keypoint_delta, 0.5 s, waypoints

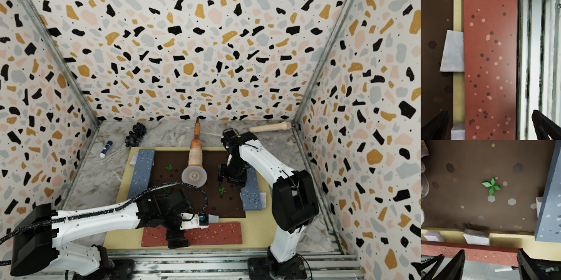R 74 764 394, -20 96 -17, 97 18 -14, 59. L -74 796 236, 41 91 0, 3 -1 -100, 94. Camera 897, 1 77 64, 100 -1 0

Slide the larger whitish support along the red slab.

R450529447506512486555485458 L500500500500500496500500505
